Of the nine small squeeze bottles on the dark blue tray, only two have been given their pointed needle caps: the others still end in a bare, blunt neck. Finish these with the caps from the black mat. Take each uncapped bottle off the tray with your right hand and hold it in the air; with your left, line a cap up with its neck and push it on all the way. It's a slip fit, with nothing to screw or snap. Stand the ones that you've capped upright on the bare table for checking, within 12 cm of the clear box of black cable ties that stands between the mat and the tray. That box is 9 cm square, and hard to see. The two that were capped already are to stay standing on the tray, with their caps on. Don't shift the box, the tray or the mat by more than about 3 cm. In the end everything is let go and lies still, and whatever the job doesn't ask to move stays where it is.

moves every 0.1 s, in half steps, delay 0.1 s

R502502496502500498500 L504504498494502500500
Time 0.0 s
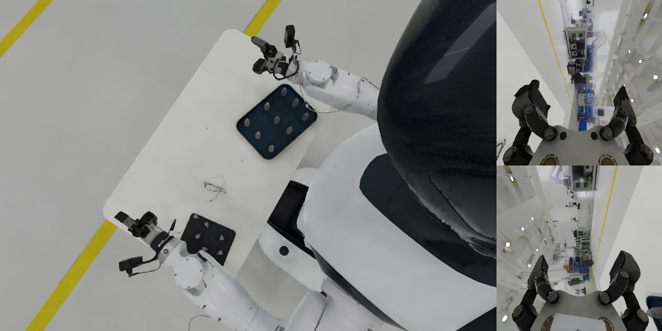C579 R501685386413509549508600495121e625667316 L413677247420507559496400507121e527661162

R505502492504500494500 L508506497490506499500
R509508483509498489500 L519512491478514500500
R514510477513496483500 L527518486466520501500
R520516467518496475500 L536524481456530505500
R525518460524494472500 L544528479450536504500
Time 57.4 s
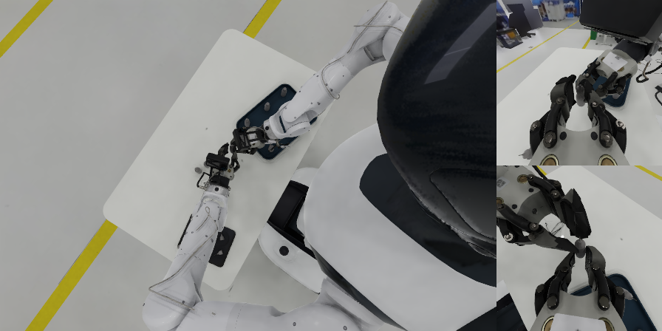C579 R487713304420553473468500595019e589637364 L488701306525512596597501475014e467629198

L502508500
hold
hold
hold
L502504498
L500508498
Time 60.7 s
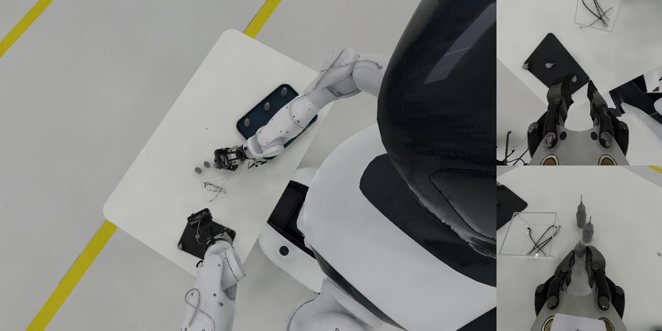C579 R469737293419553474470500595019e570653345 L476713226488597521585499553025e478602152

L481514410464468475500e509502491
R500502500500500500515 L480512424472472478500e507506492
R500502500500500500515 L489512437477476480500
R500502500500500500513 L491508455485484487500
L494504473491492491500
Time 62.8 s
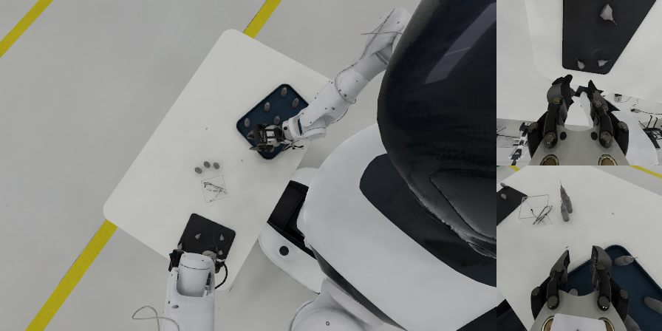C579 R507723315415552488486500599040e604638363 L473721208508600500509499600025e480605150

R611500574502518496500 L500522494500454500500
R609498572500518498500 L503522490498456498500
R601500568500516498500 L503522492498460498500
R596504561500514496500 L502524496498466500500
R578504552500512496500 L502528496498474500500
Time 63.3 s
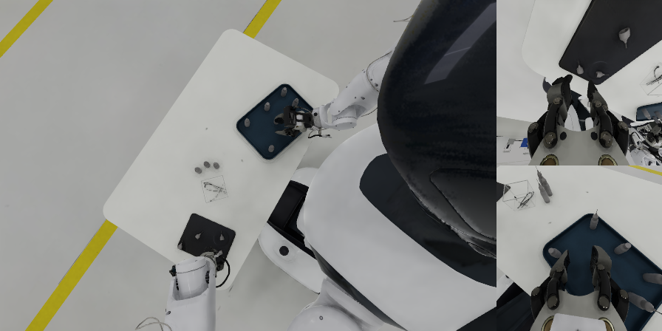C579 R531722332414552500500500600040e622628364 L473727207508600504471499596025e480607150

R569504545502512496500 L502532496498478498500
R549504538502510498500 L502532496498488498500
R538508533500508498500 L502532496
R516510523 L502524496
R503510514 L504516494
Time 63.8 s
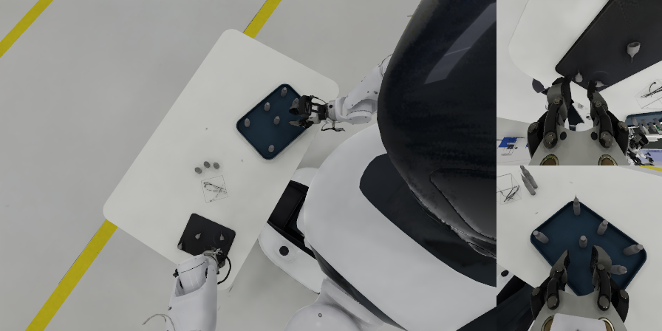C579 R542723340415553506507500600040e627622364 L473734207508600504463499593025e478611153

R498504506 L502508496
L502504496
L502502496
L502502498
L502502498
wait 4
R494508500 L502504498
R490514499 L502508498
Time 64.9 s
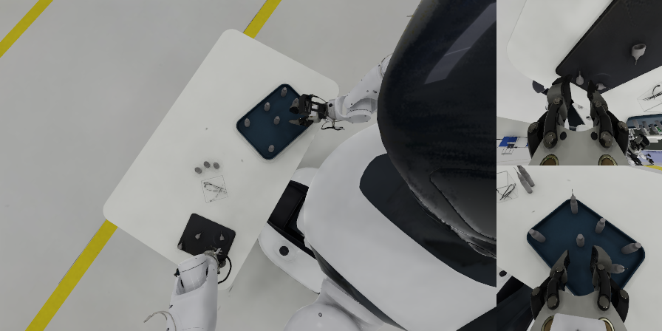C579 R541724341416553506508500600040e626624364 L473735207508600503462500593025e478612154

R476528500 L500514500
R470536500 L500518502
R474526498 L502514502500502500500
R480522497 L502512500
R482524501 L498510500
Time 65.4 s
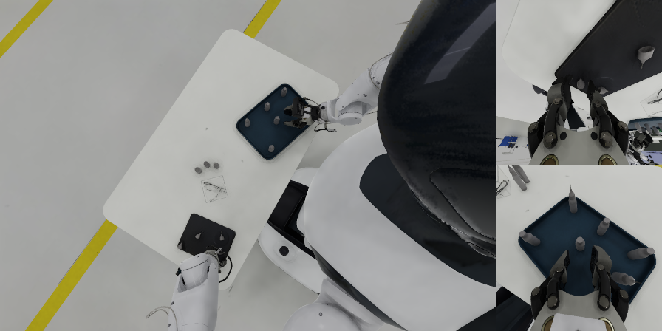C579 R536731342416553507508500600040e622629363 L473738207508600503463500593025e477613155

R482522499 L500510500
R486516499 L500508502
R488512497 L500506502
R490512499 L500506502
R490512499 L500506502
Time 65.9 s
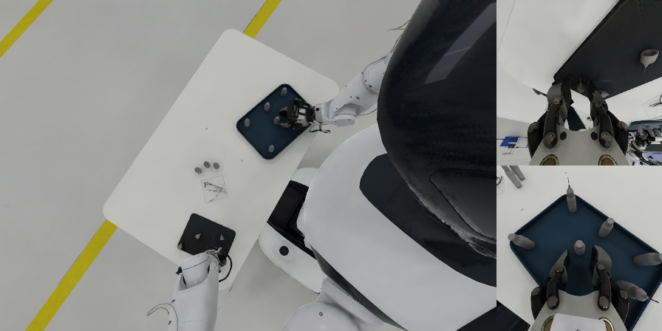C579 R533735342415553506507500600040e619633363 L473740207508600503463500593025e476614156

R492512499 L502504500
R492510497 L500504500
R494508498 L500504500
R496506498500500500460 L500502502502500500474
R500504498500502500460 L500502502502500500474
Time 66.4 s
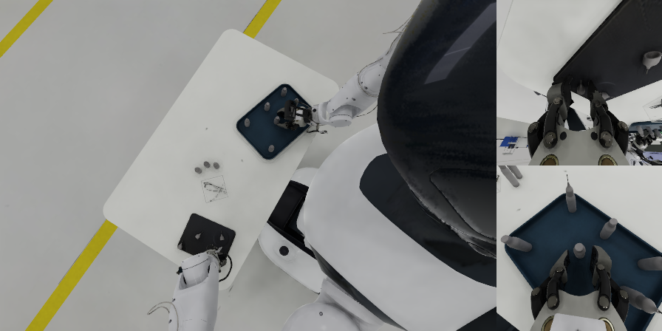C579 R531737342415553506508500600027e618635362 L473741207508600504463500593015e476615157

R500502498500502500473 L500500500500500500485
R502502498500500500481 L500500500500500500486
R502502498500500500481 L500500502500500500486
R502502498500500500481 L500500502500500500486
R502496498 L500488502
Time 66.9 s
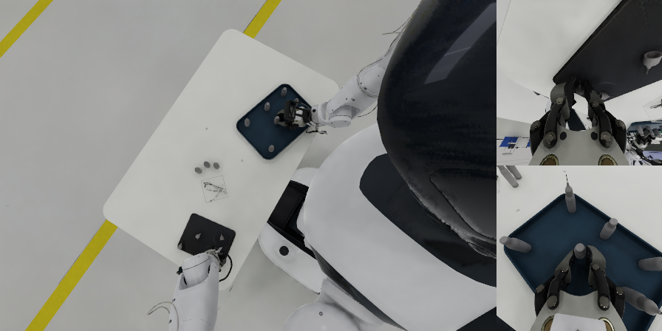C579 R531737342415553507508500600019e618635362 L473741207508600504463500593014e476614156

R502492498 L500476500
R500478500 L498446502502504502490
R498466502 L498424504502508502490
R488456493502496500490 L497410516502528500490
R479454486502494500490 L496406524502546500490
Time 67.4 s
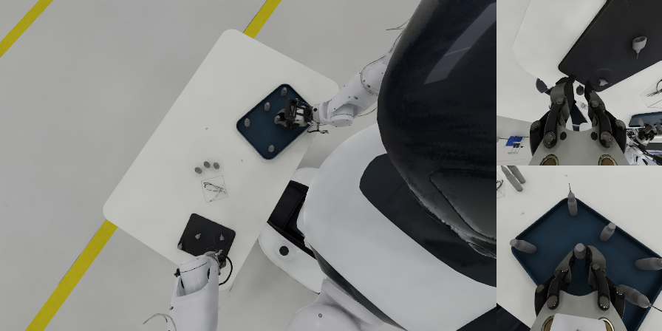C579 R530731340416554506506500600019e618632364 L474725208509600502478501598014e479608152

R462454473500492502490 L496424532502556502490
R451458462500488502490 L498444530502558502490
R439464453500486502490 L500462530502562500490
R432468449500484502490 L500470530502562502490
R428470445500484502490 L502476532502562504490
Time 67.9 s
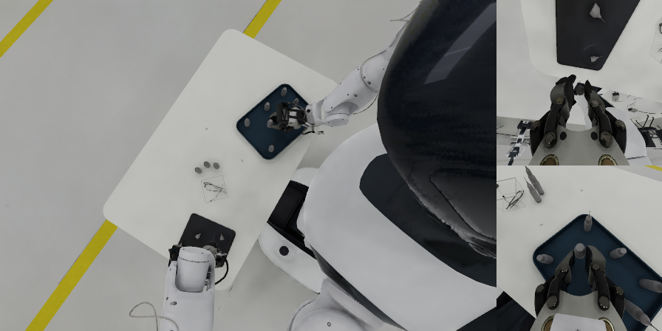C579 R519724331416554497497500600019e616631365 L474714214508600498526500596014e478603152

R428472445500484504490 L503480534502562504490
R428474445500482504490 L505480540505562508490
R428476445500482502490 L505478546509562513490
R430474447500484502490e460526493 L508478555515558515490
R430474445500484504490e461526491 L507476563521556518490
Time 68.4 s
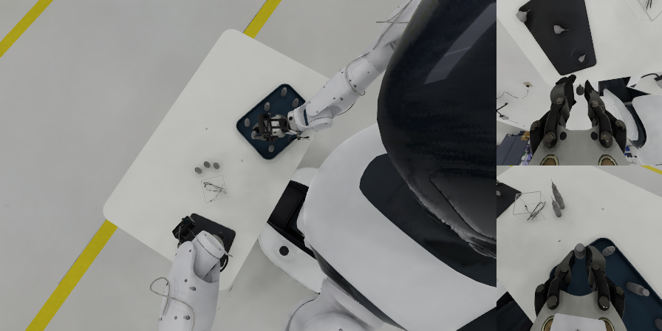C579 R503718317417554485482500598019e606635365 L475709224499600502573499568014e474601157

R439480451500486502490 L511476569529552520490
R445482454500486502490 L513476571533548520490
R451480462500488504490 L513478571537542517490
R458484467500490502490 L512478575541538517490e518512475
R468488476500492500490 L510478575545534515490e520516475
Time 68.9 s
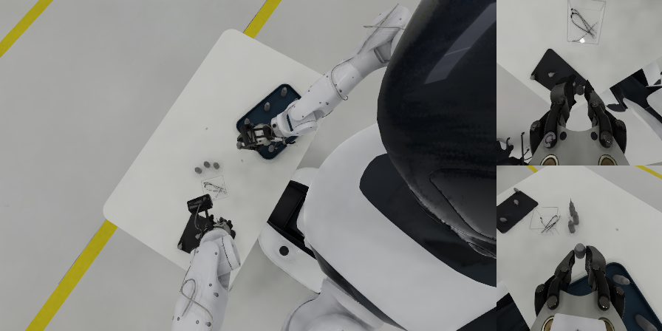C579 R491715307419554476472500596019e597640363 L477703244488592536595500531014e474601156

R471488480500494502490 L516480575547532510490
R479492488 L510480575550526508490
R487494491 L508482575552524508490
R492496497 L510486575552526504490
R496498500 L512488575550526502490
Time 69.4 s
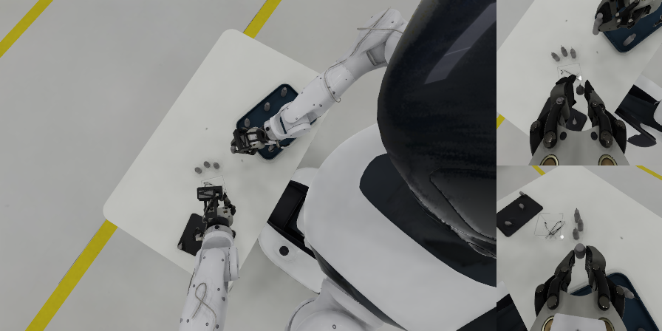C579 R487714303420553474469500595019e593641362 L480697265497563577600499504014e474606157

R498498502 L510488577550526500490
L514488581550526498490
L510494579546524495490
L512496577542522495490e484570575
L511502571534518495490e493570570
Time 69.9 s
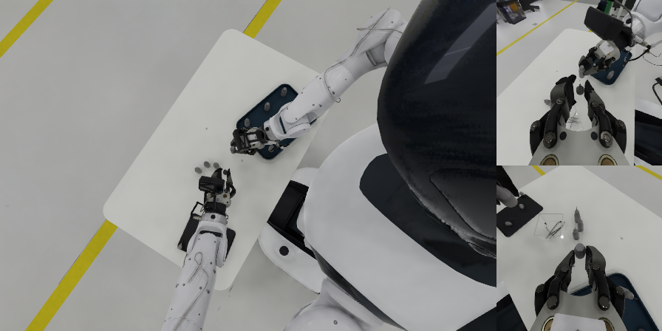C579 R487714304420553474469500595019e593641362 L484692288520521596598500480014e468618174

L511508567531514494490
L510516555518508497490
L511524545508504499490
L508518531
L505512520
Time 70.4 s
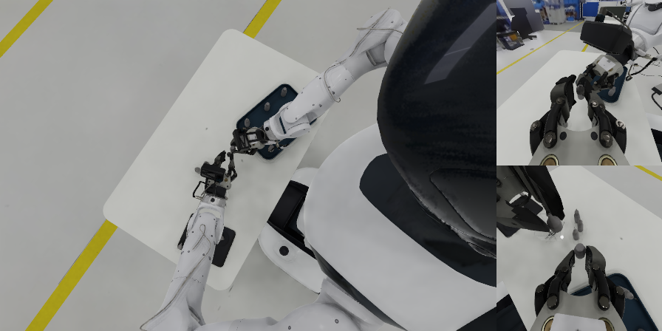C579 R487714304419553474469500595019e593641362 L486696299525509596597500475014e468628186

L501506508
hold
hold
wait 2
L500500506
L501500512
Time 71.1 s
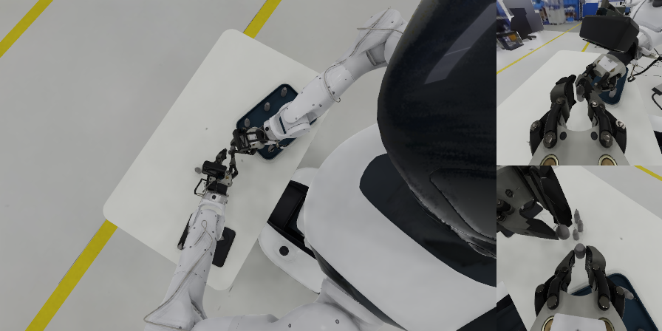C579 R487714304419553474469500595019e593641362 L486697300525508596597500475014e468630188

L505502518
L507506521
L507506519
L503504514
L501508508
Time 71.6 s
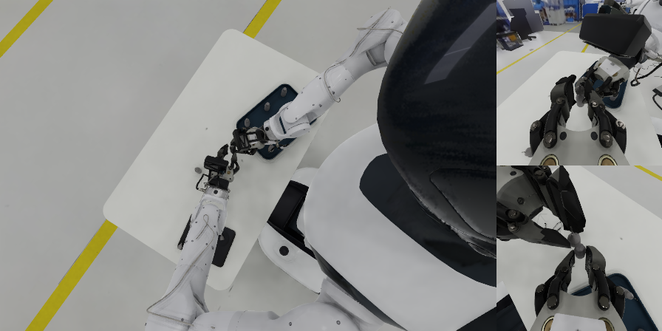C579 R487714304419553474469500595019e593641362 L488697304525508596597500475014e468632191

L502512506
L502514506
L502510504
L500510502
L500506500
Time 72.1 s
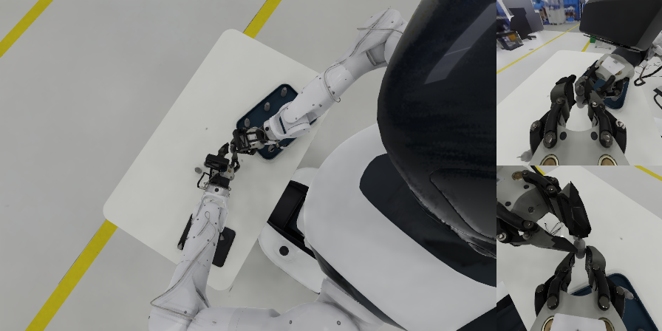C579 R487714304419553474469500595019e593641362 L488700305525508596597500475014e469633193

hold
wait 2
L502502498
L502504498
L500506500
L500508500
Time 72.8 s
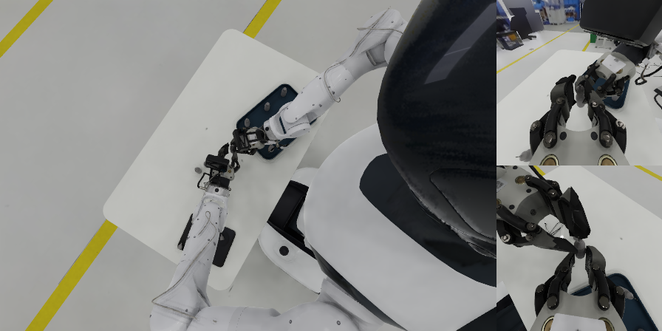C579 R487714304419553474469500595019e593641362 L488701305525508596597500475014e469634194

L502512500
L502514498
L502508498
L500504498
hold
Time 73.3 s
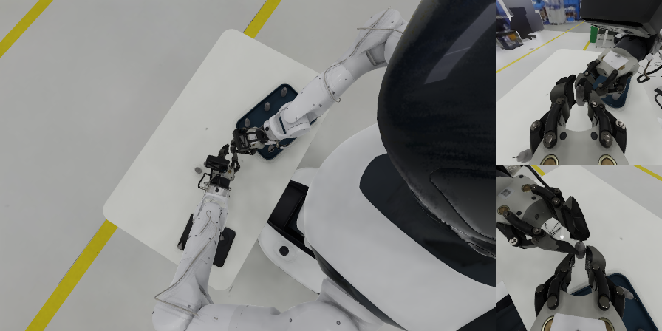C579 R487714304419553474469500595019e593641362 L488702305525508596597500475014e470635194

hold
L502504500
L502508500
L502508500
L500506500
L500504498498502500514
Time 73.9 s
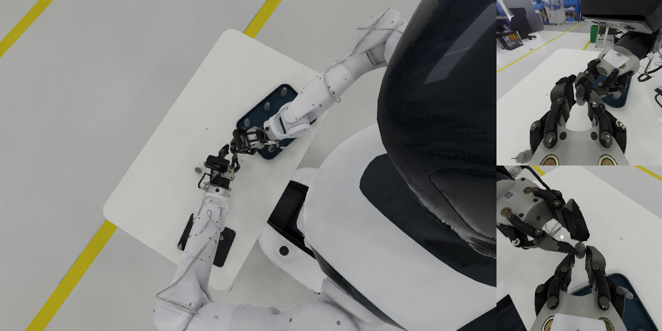C579 R487714304419553474469500595019e593641362 L488703305525508597597500475014e470636195

L502504498498502500507
L500502498500500500505
L500500500
hold
hold
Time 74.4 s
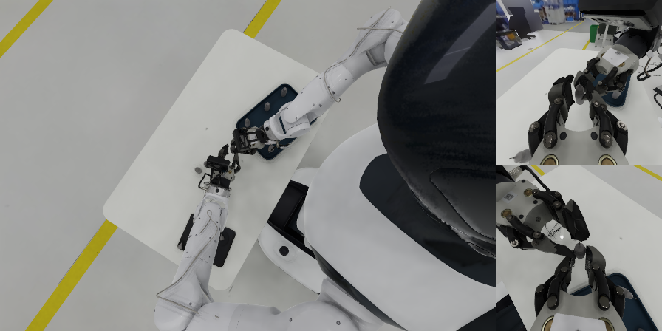C579 R487714304419553474469500595019e593641362 L488704305525508596597500474021e470636194

hold
L497496492
L493492481
R501504490 L485486457496502502500
R501508480 L481484436492502501500
R506520452 L470492418475508506500
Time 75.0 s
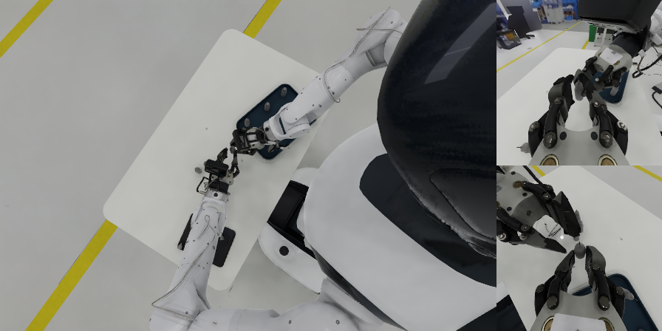C579 R486714302419553474469500595019e591643361 L486702298526511596596500473021e469630189

R511528433 L465504407459514511500
R515536403 L455504406454516519500
R514542389 L457508409452516521500
R514544387500498500490 L456510411450516522505e504436446
R514544395 L456510413452518523505e507448454
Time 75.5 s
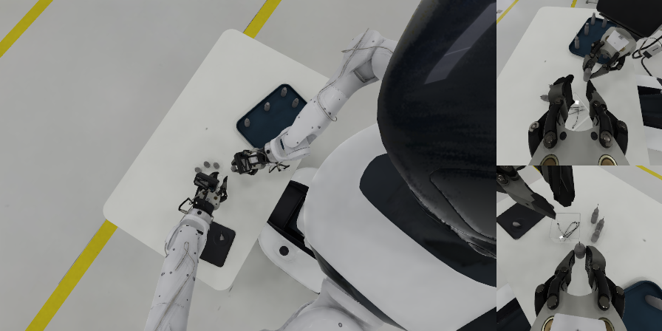C579 R488721282419552475470498595019e585652352 L478706274535554577591499459022e466613175

R513544409 L456510417454518525500
R510544421 L456512419454518527500
R504546442500500500490e496540444 L460512417454518529500
R499548458e500534448 L458512415454518531500
R498546478 L462514415456518531500
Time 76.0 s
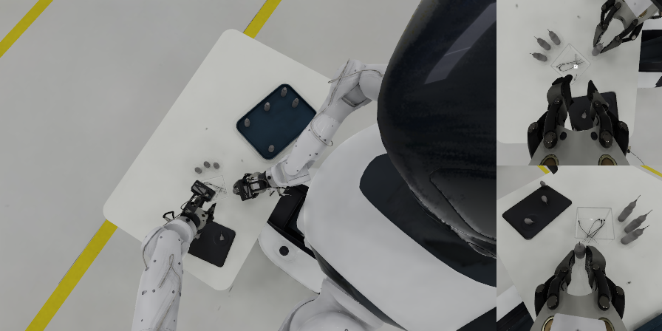C579 R489732265418552475470498595019e580661340 L467711251527588539583499445025e466603170

R497538490 L462514415458520531500e502488494
R496526498 L464514415457520533500e502494496
R498518498 L466514421461516533500
R500508498 L475512436468514528500
R502506500 L480512446474514522500
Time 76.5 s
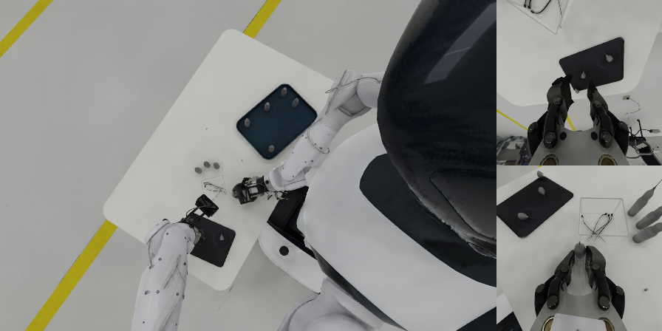C579 R488737264418552475470498595019e580664335 L457715230502600502574500433025e466600170

R502504500498502500515 L489508465483510515500
R502504500498502500515 L494504477489506509500
R504504498500500498512 L499500492496502504500
R502504500
hold
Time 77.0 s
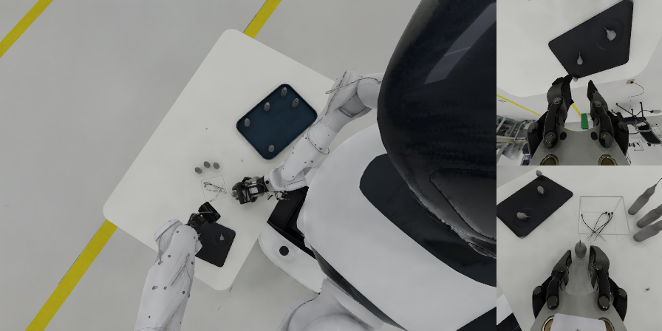C579 R488738264418552475470499595032e580664335 L455716225494600493571499429025e466600171

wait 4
R506490500 L500504500
R510480503 L500508500
R518452507 L500516498
R525434512 L498524498
R531420514 L498534498
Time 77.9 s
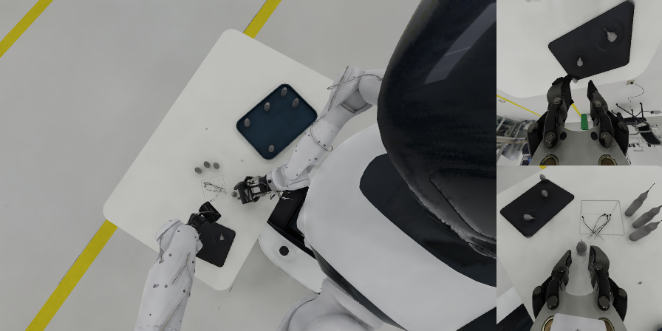C579 R491730264419552475470499595032e583661341 L455718225494600494571500430025e465601173

R535422519 L498540500
R545434543500488502508 L500544498
R555448566500478500508e568436581 L500544498
R561472603502474498505e588416587 L500540496
R562484617502472500500 L500536496
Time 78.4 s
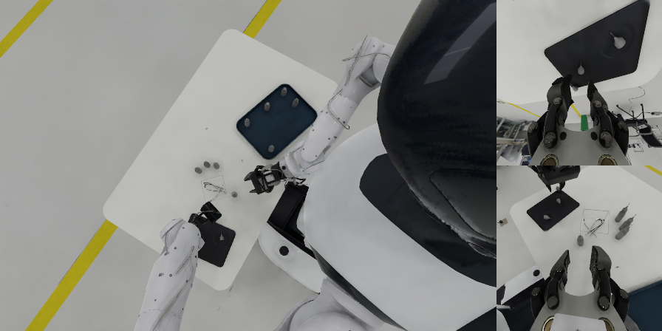C579 R504715273424552461455501589040e593648356 L454728225494600494571500430025e464605177

R563498629504470500500 L500530498
R565504627506468498500 L500526498
R561504629506468498500 L500522498
R559502629506470500500 L500518498
R555506620504472500500 L500512498
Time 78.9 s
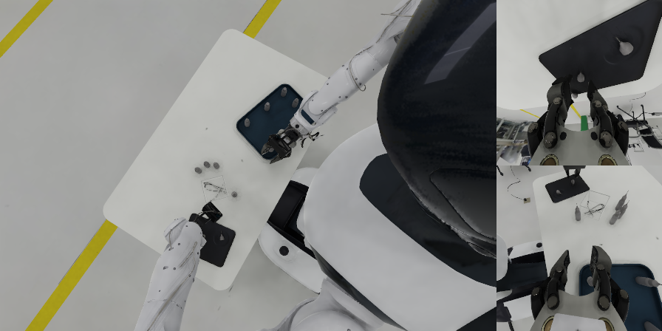C579 R521714300440552439429500570040e609629367 L455734225495600493571499430025e463608180

R552510612504472498500 L500508498
R541520591504476500500 L498504498
R532530577504480500500e498506498
R519540542502486498500e486522497
R505544520502492500500
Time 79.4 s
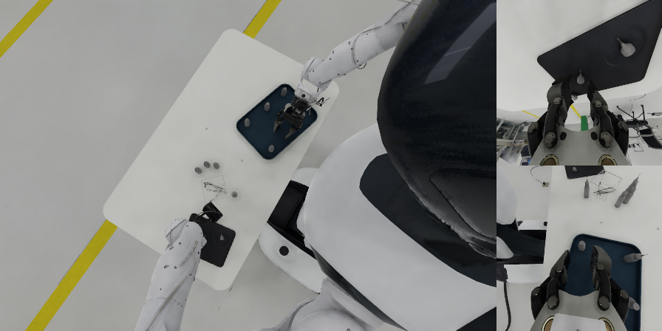C579 R531719320454553429416499554040e612625368 L454734225494600493571499430025e463609181

R500532498
R498522496
R498510494
R500504498
hold
